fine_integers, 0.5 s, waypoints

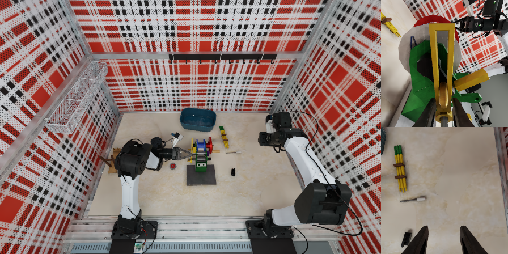R 365 -326 196, 52 -1 -85, -5 -100 -2, 39. L 331 53 117, -4 -100 -1, -50 1 87, 21. Camera -125 52 895, 64 0 -77, -1 -100 0
36489,-32632,19572,-30165,898,-8546,3885,33083,5311,11693,15334,-4448,3732,2054

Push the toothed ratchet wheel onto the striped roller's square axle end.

36489,-32622,19550,-30169,893,-8521,3886,33133,6942,11809,15384,-4349,3715,3694
